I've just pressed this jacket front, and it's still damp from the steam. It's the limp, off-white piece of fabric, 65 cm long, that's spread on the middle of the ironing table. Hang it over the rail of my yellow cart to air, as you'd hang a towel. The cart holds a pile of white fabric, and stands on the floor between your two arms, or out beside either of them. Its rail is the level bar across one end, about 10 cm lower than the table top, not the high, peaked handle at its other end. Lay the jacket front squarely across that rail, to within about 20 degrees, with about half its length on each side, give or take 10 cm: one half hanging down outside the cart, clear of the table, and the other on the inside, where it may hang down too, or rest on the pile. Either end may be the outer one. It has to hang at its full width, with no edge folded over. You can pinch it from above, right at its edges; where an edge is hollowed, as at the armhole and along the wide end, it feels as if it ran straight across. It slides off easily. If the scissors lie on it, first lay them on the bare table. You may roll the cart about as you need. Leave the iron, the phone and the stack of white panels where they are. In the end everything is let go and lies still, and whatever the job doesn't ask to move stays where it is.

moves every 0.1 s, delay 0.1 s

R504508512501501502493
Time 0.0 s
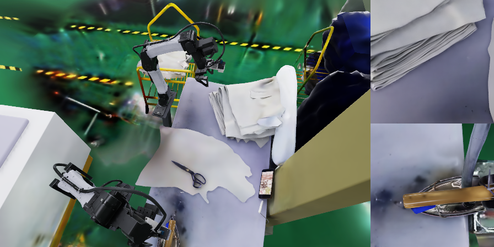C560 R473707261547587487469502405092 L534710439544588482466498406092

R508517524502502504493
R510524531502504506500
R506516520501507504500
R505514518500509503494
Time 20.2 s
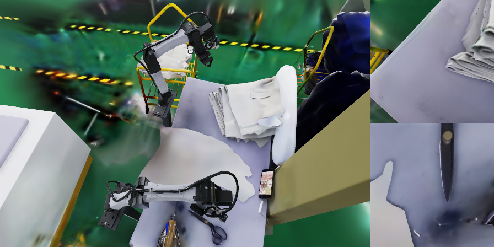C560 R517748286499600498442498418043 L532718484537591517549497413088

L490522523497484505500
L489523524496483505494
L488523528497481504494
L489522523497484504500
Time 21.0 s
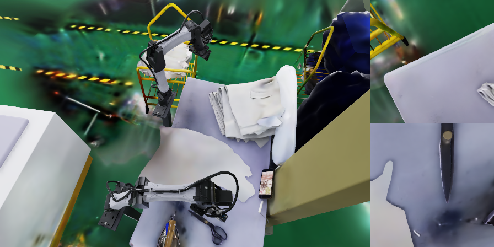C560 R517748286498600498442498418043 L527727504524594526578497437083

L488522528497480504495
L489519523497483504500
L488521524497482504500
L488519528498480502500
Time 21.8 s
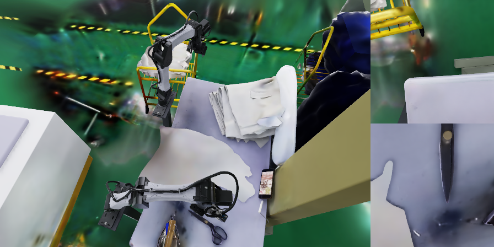C560 R517748286498600498442498418043 L520737521510596527595499470074

L484514522499482501500
L481515524499481500500
L481513521499483501500
L477517520497483501500
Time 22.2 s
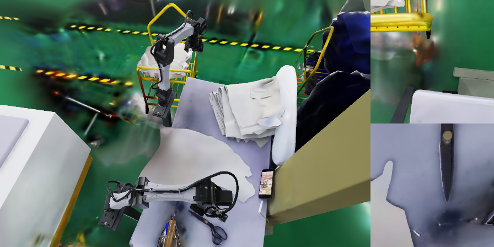C560 R517748286498600498442498418043 L514742530504596527599499489074

L476518521497482500500
L478515518498483500500
L477518517497483500500
L476519519497481500500
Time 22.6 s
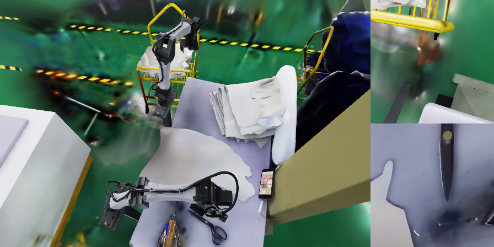C560 R516748286498600498442498418043 L508746536500597526600499507074

L477518517497483500500
L477518518497482500494
L476517521498481499494
L479514519498484499500
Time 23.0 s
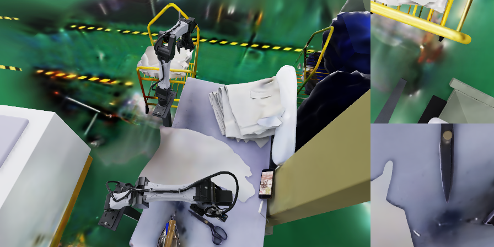C560 R516748286498600498442498418043 L499751543495597522597499526069

L476517519497483500500
L476517520497482499500
L479516517498483499500
L477518517497482500500
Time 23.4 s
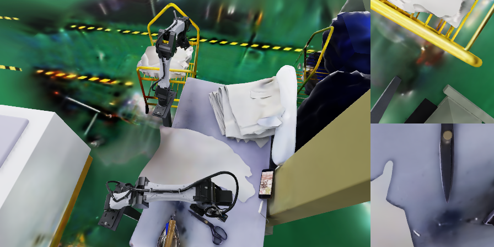C560 R516748286498600498442498418043 L491757551491598518590500544069

L476519518497481500500
L478517516497484501500
L474521511496483502500
L472523510496482503500
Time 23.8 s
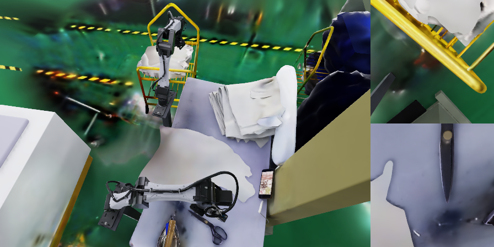C560 R516748286498600498442498418043 L484762557489598515581500559069

L472521508496484504500
L469524506495483505500
L468525505495483506500
L468525503494484506500
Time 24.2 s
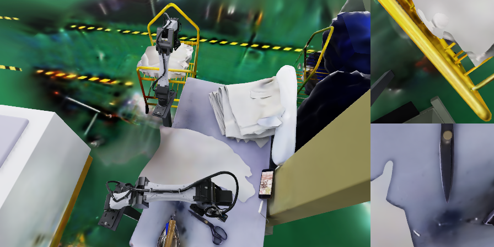C560 R516748286498600498442498418043 L474768561484598509569505572069

L466528501494484507500
L465528501494484508500
L466528500493484509500
L465528499493484509500
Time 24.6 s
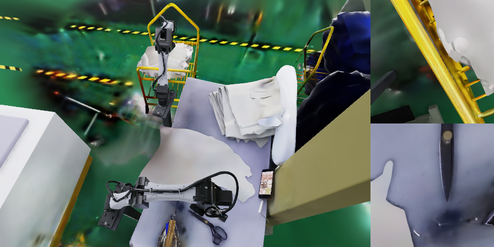C560 R516748286498600498442498418043 L463777564477597501556512582069

L464529499493484509500
L465528498493484509500
L464528498493484509500
L465528498493484509500
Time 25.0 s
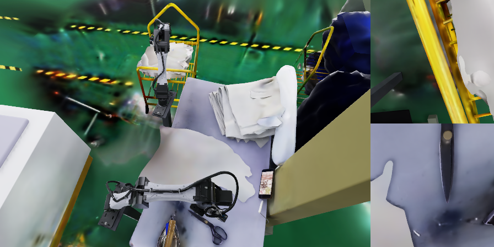C560 R516748286498600498442498418043 L452786566471595491541521589069

L467527498494485509500
L476520497495489507500
L480516496496491506500
L483513497496492506500
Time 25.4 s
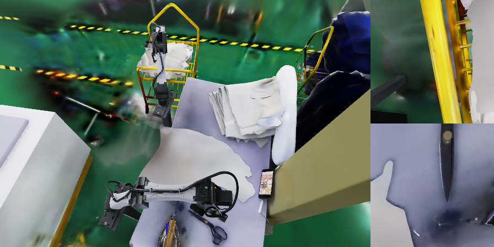C560 R516748286498600498442498418043 L443792567467593484527526593069

L484514497496492506500
L485516495495493505500
L487514494495494504500
L489512494496495504500
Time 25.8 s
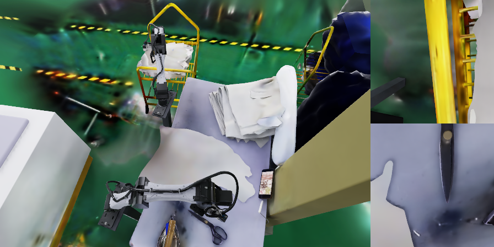C560 R516748286498600498442498418043 L439796568465591480520529594069

L491510495496496504500
L492509494496496503500
L492511494496496503500
L492511494495497503500
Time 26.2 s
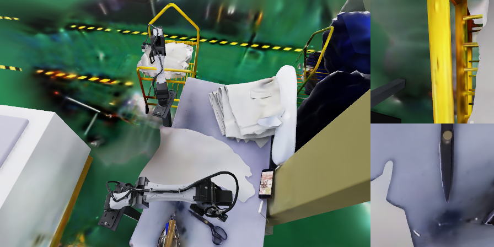C560 R516748286498600498442498418043 L437797568464591478516529594069

L494509493496498503500
L496507494496499502500
L498505493496499502500
L498506494497499502500
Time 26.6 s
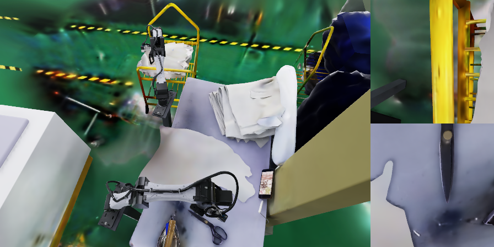C560 R516748286498600498442498418043 L435798569463590477514530594069

L498506493497499502500
L499507492496499501500
L499507492496500501500
L500506493496500500500
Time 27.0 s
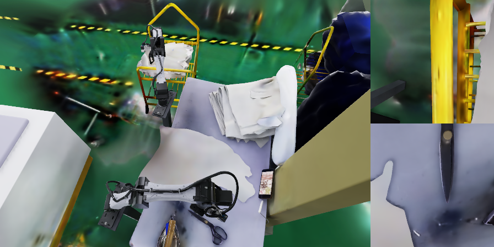C560 R516748286498600498442498418043 L435798568463589476513531594069

L500504495
L500502497
hold
hold
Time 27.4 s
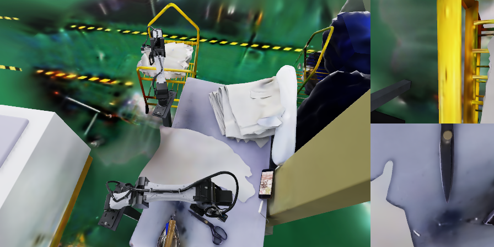C560 R516748286498600498442498418043 L435800566463589473513534593069

hold
hold
hold
L500499502
L500499502
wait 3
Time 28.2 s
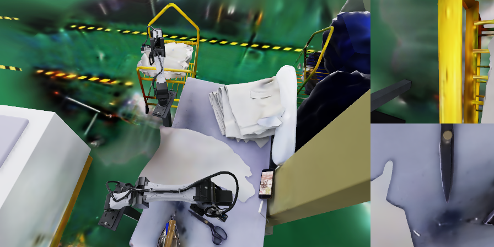C560 R516748286498600498442498418043 L435799567463589473513534593068

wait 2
L499515500501500500494
L499528500501499501494
L499529496
L499531491497499500500
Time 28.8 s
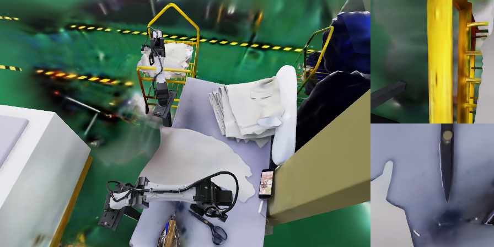C560 R516748286498600498442498418043 L435804568462589475513532594063

L498530492
L497528493
L498523492
L498520492497500500492
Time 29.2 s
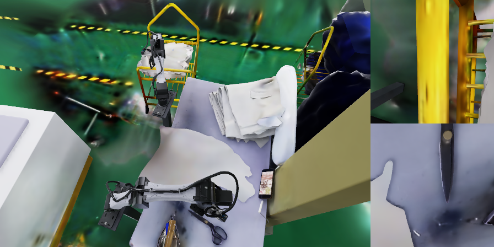C560 R516748286498600498442498418043 L434812567463589475512532594063

L497517492498500500492
L497516493
L497514492
L497513492
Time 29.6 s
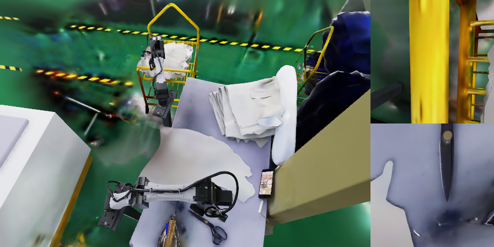C560 R516748286498600498442498418043 L433815567463589475511531594056

L497514492
L498515492497501500500
L499512492497501500460
L500509493497501500460
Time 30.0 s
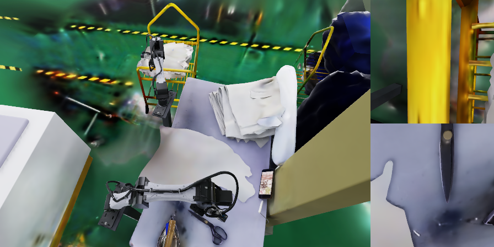C560 R516748286498600498442498418043 L432818566463589474510532594035

L500506495498502500466
L500506496499502500478
L500506496498501500478
L500506496498501500478
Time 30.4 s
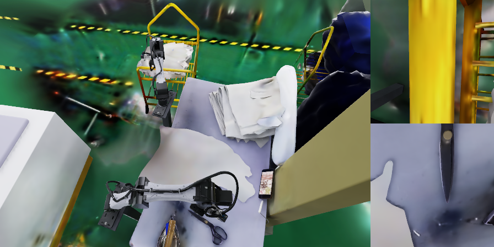C560 R516748286498600498442498418043 L432818566463589474510532594023

L500506496
L500506496
L500506496
L500506496
L500506496
L500506496
L500506496
L500506496
L496509490497502500490
L491512484496502500490
L483512479496502500490
L476511474495501500490
L466511466495500499490
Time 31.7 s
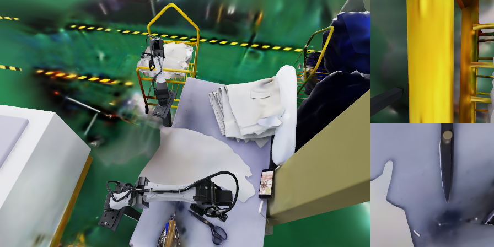C560 R516748286498600498442498418043 L430818565460589476513531594023

L458511460494499498490
L464511463493498498490
L462511460493496498490
L460510457494495499490
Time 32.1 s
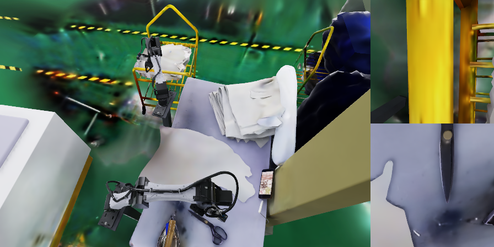C560 R516748286498600498442498418043 L420818560460589477516531594023

L467510459495495498490
L465510456495494498490
L463510454495494498490
L468510457495493498490
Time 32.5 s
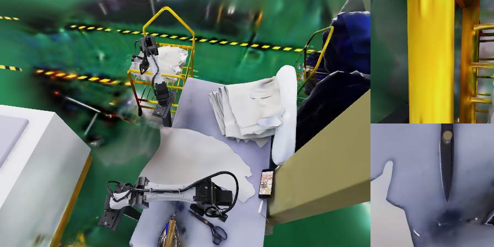C560 R516748286498600498442498418043 L410818554459589477517532593023

L466509455495493498490
L465509452496493498490
L470509455496493498490
L469509453496492498490
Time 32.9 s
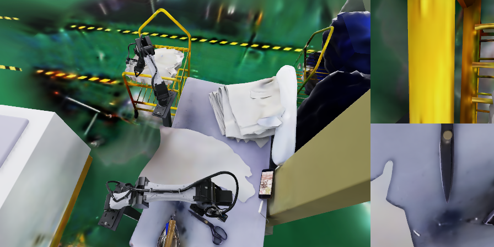C560 R516748286498600498442498418043 L400818547460588476517533593023

L468509451496492498490
L474508455497492498490
L473508452497492498490
L472508450497492498490
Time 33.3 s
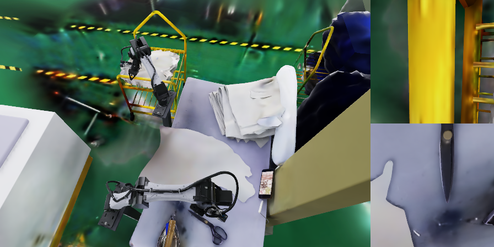C560 R516748286498600498442498418043 L391818539460588475516534593023

L477508454498493498490
L476508452498492498490
L475508450498492498490
L479508455498492498490
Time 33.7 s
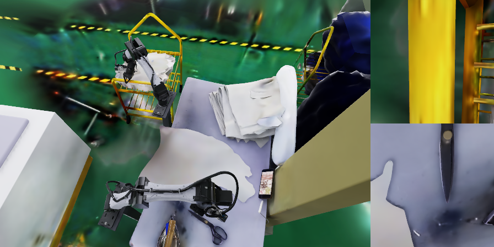C560 R516748286498600498442498418043 L382818530460588474514534593023

L480507452498492497490
L479507449499492497490
L484507454499492497490
L484507451499492497490
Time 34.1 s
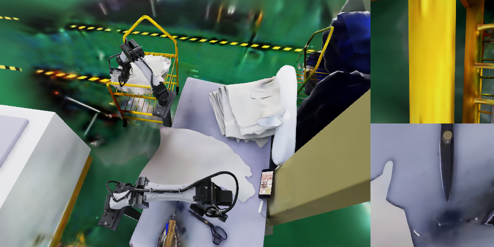C560 R516748286498600498442498418043 L373818520460588473513535593023

L483507448499492497490
L487507453500492497490
L488506450500492497490
L489506447500492497490
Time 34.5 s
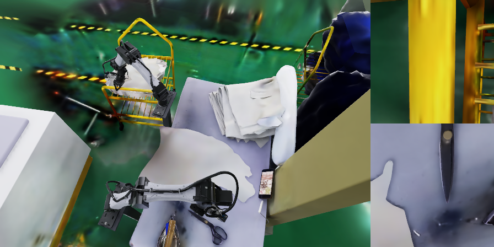C560 R516748286498600498442498418043 L366818510461587472510535593022

L492506453500493497490
L500500500500500500490
L500500500500500500490
L504500508
